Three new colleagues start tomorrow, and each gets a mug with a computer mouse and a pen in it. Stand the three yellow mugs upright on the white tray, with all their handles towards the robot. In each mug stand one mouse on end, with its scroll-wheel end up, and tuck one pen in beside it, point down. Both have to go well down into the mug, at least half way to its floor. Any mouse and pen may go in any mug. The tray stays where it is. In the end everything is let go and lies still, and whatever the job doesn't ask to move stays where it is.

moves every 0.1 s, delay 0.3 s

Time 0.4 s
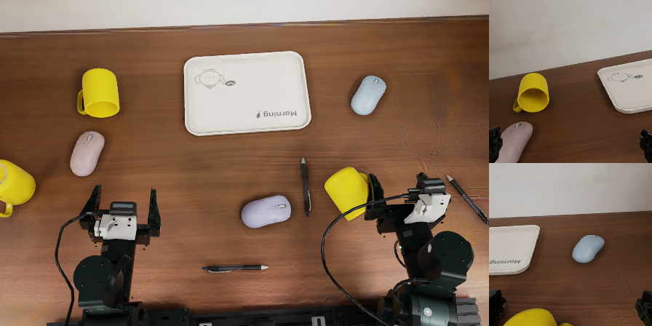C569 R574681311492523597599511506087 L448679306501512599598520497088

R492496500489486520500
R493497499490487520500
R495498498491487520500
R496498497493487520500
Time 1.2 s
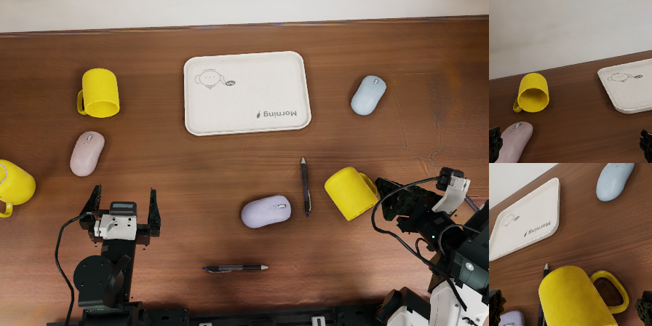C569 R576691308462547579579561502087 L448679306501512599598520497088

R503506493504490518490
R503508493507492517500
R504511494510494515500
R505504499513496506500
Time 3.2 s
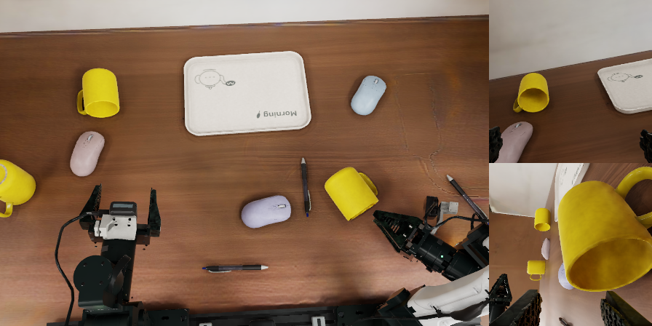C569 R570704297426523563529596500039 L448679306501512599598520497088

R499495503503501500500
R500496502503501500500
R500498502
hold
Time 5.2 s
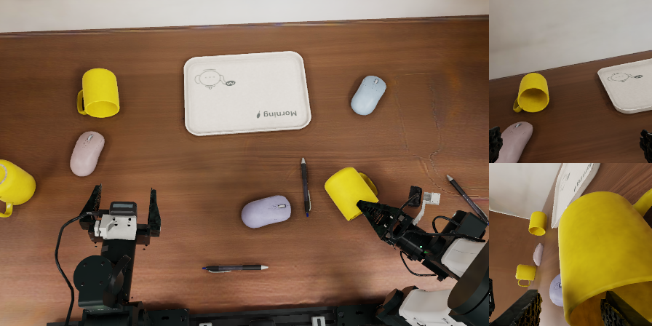C569 R563705303428522565535593507039 L448679306501512599598520497088

R498502504491502506500
R500504501490503506500
R501505500492503504500
R501505500494502502495
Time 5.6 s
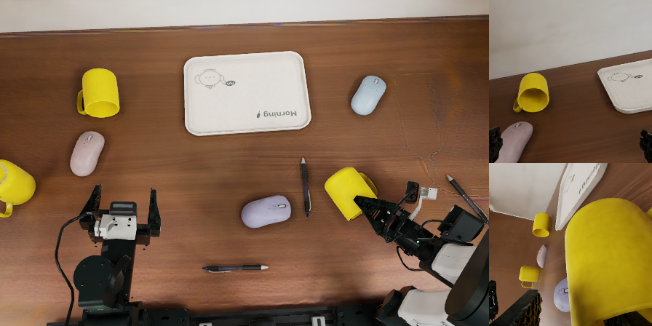C569 R561704306427520565533594508039 L448679306501512599598520497088

R502504501496502501495
R502504502497502500500
R502503502
R501503500
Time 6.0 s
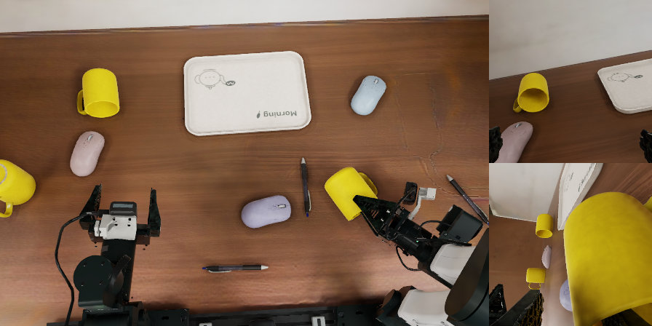C569 R561705305427521565530595503034 L448679306501512599598520497088

R500503499
R500502499
hold
hold
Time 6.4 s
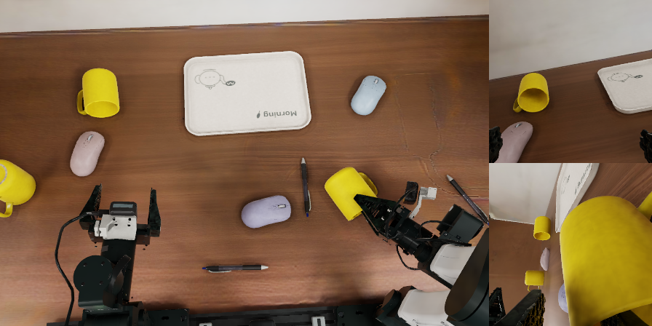C569 R562705306428522566530595501034 L448679306501512599598520497088

R499500500500500500492
R499500500500500500492
R500500501500500500487
R500500501500499500490
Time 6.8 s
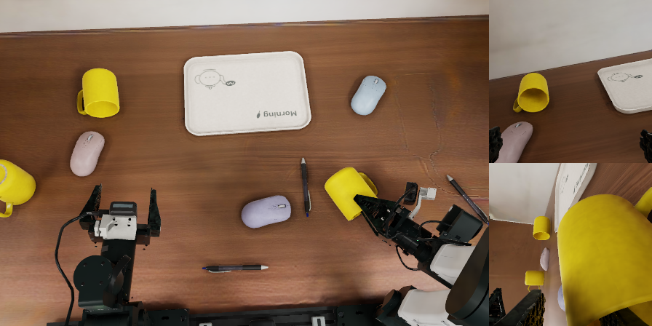C569 R562706306428522565530596500030 L448679306501512599598520497088

R500499501501499500479
R500498502502499499483
R502500503501501498490
R503502503500501498491
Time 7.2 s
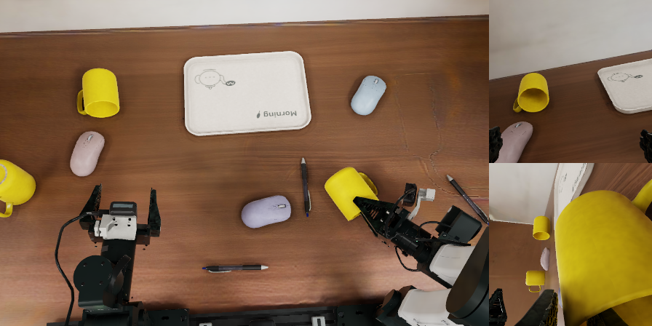C569 R561705305426520564527596500011 L448679306501512599598520497088

R505501505500502497491
R507499508501502497492
R506489507501501497492
R505480506501501497492
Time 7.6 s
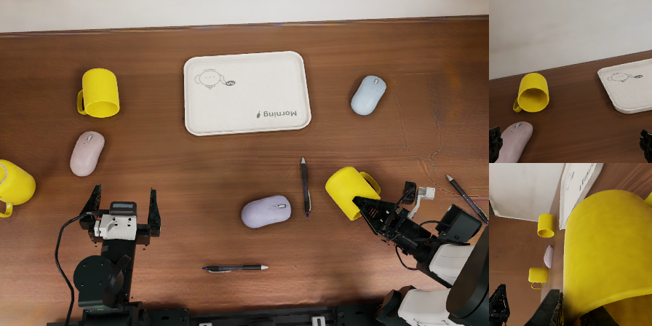C569 R561704305426520564528596503010 L448679306501512599598520497088

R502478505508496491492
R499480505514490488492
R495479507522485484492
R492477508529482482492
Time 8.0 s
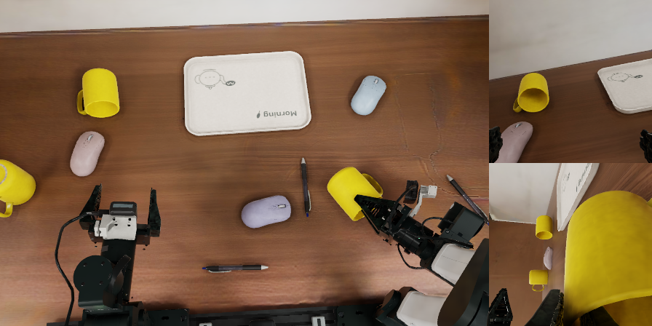C569 R561703306427525564529596495009 L448679306501512599598520497088

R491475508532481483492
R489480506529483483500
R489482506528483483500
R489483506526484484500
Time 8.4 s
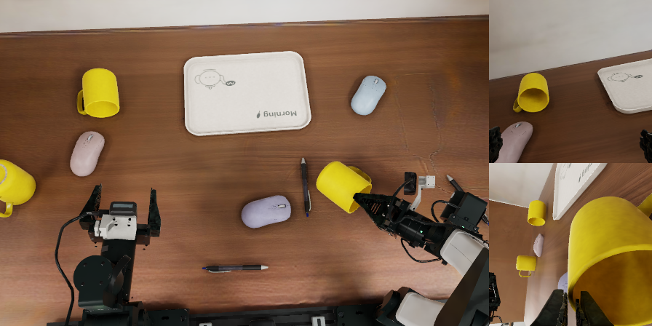C569 R559699306422529556542590512000 L448679306501512599598520497088

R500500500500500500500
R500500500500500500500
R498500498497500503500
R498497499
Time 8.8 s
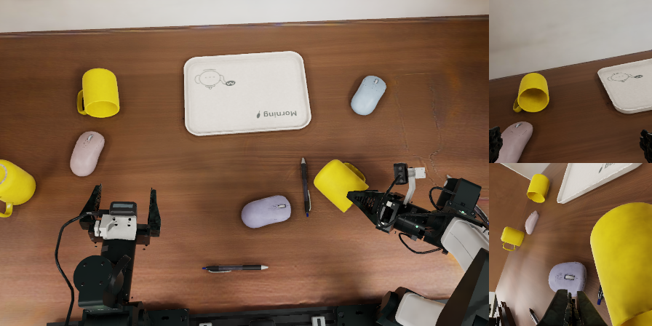C569 R556698306419532549551580533000 L448679306501512599598520497088

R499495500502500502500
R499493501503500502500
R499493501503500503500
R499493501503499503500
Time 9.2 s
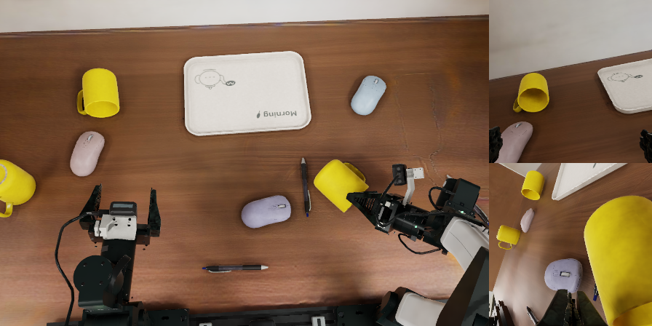C569 R556700306419534549551581528000 L448679306501512599598520497088

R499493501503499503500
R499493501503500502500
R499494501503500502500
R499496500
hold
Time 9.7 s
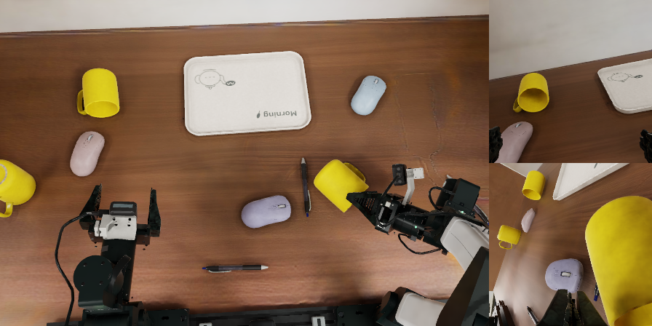C569 R556699306419533549550581529000 L448679306501512599598520497088

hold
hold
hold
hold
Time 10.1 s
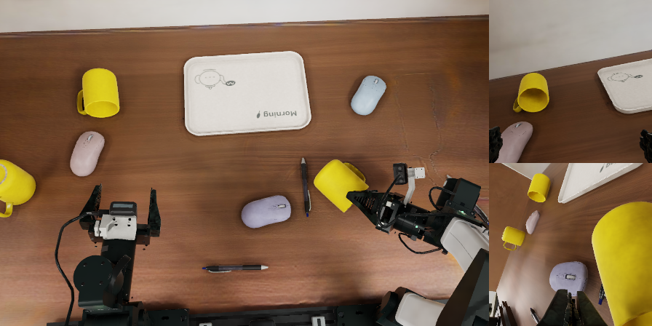C569 R556698306418530549549582531000 L448679306501512599598520497088

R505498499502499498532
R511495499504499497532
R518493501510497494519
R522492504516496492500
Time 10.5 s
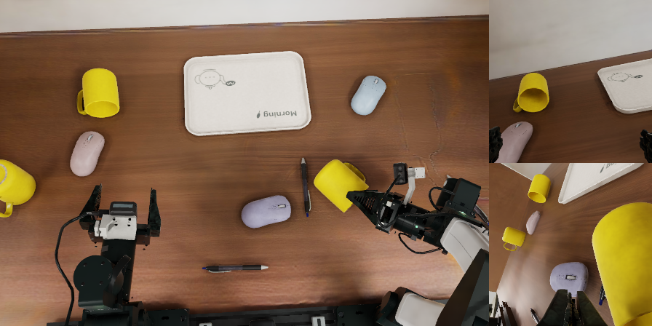C569 R556698305418531549548583529013 L448679306501512599598520497088

R522495502518496492500
R521498499518496493500
R521500498518497495500
R521501497518498495500
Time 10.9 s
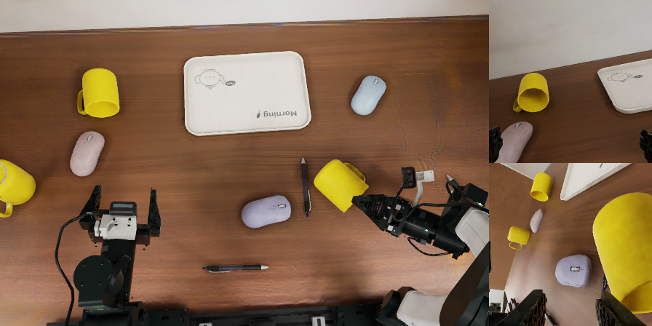C569 R560696303418530548547583529032 L448679306501512599598520497088

R519502498521498495500
R517503499522498495500
R508511501518497493500
R501516504514497490500
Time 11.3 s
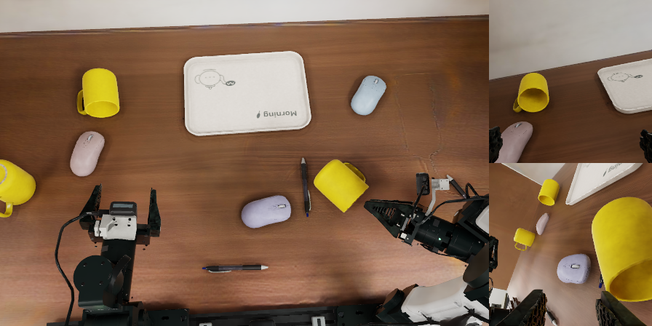C569 R566695300417522551544583534032 L448679306501512599598520497088

R496516504507497492500
R491513500498498498500
R491510498495498501500
R492508498494499501500
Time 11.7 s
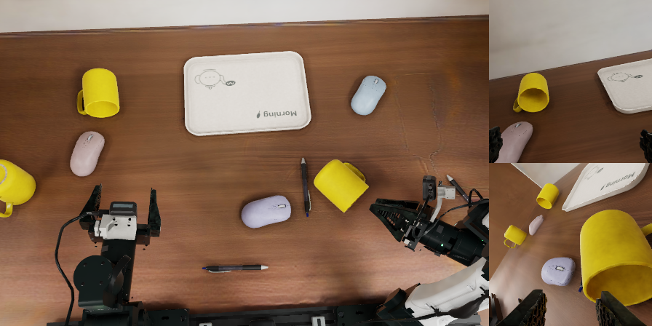C569 R568700301418521554551571549032 L448679306501512599598520497088

R493507499495499501500
R493507499495499501500
R493507499495498501500
R493505499496499501500
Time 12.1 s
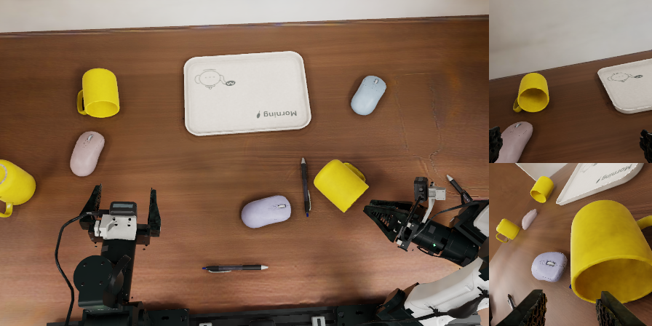C569 R566703301418523553551571548032 L448679306501512599598520497088

R495503499496499501500
R496501498497499501500
R497500499
R497500499
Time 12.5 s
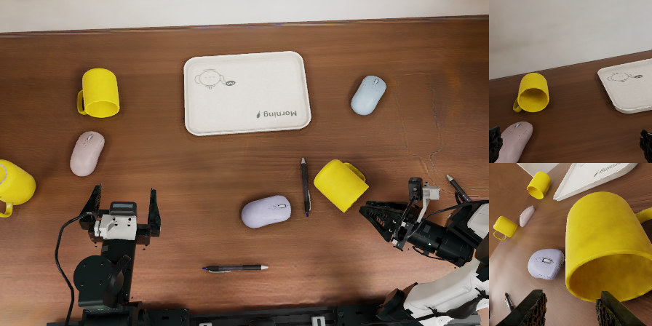C569 R565705302418525552551572546032 L448679306501512599598520497088

R497500499
R498500499
hold
hold
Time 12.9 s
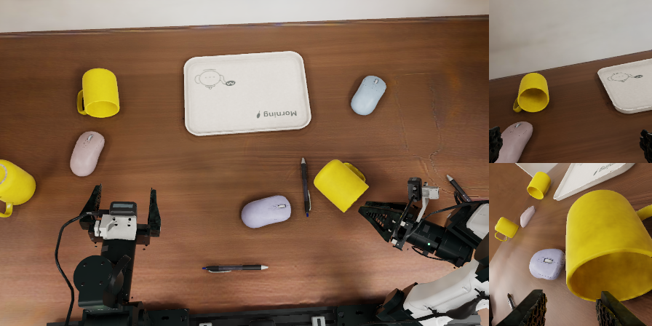C569 R565705302418525552551573545032 L448679306501512599598520497088

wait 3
R492503501499499500500
R485505503498499501500
R481504505496500503500
R481502506492502507500
R483500507489503509500
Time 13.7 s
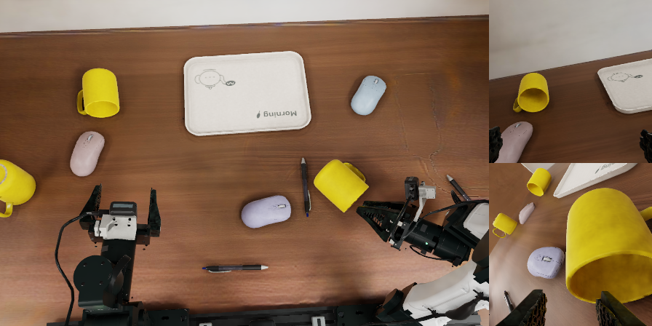C569 R562707302418527550553568551032 L448679306501512599598520497088

R483500505487504511500
R485500507487504511500
R487499507486504511500
R491499503486503510500
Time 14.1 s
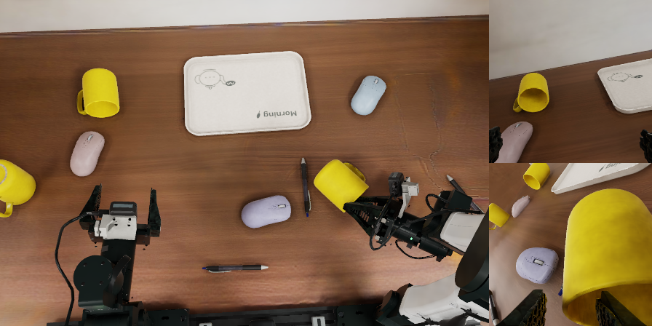C569 R557709306418527551555563555032 L448679306501512599598520497088

R496501500487503508500
R499502499491502505500
R500501500495502503500
R500501500497501502491
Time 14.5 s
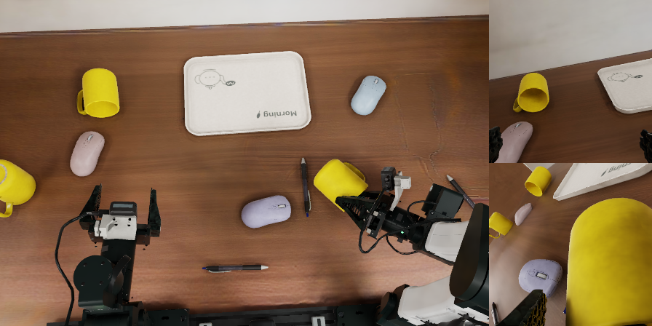C569 R554708308417525550551571548032 L448679306501512599598520497088

R499501500498501501491 L500500500499500500500
R499501500499500501488 L504498503
R499502500499500501493 L508495505500500499500
R500501500499500500481 L511493507500499498500
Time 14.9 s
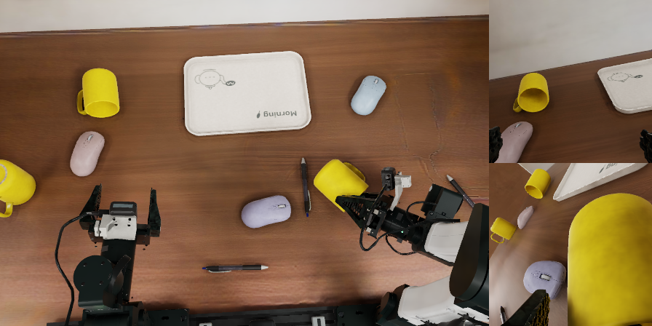C569 R554708308418525551551573546024 L448679306501512599598520497088

R499501500499500500483 L511492508500497497500
R500501501500500500492 L512491511499496495500
R500501500500500500492 L511488511499494494500
R500502500500500499492 L507486510500494494500
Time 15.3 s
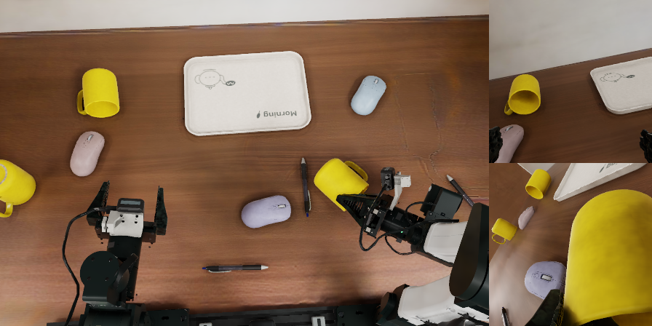C569 R553708308417525551550574545009 L454680308505513599598520493088

R501501501 L505482509502493494500
R502500503501500499492 L504481508502494494500
R502499504 L505482507502495495500
R502498504502500499492 L504481507503495495500
